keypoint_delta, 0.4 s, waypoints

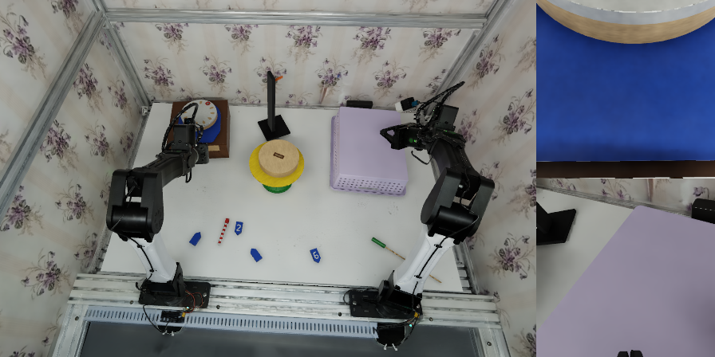R 375 795 636, -55 54 64, 83 30 47, 0. L -259 881 623, -3 75 67, 100 0 4, 48. Camera 950, -1 86 50, 100 1 0

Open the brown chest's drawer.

R500500500500500500500500500 L500502498500502499500502499
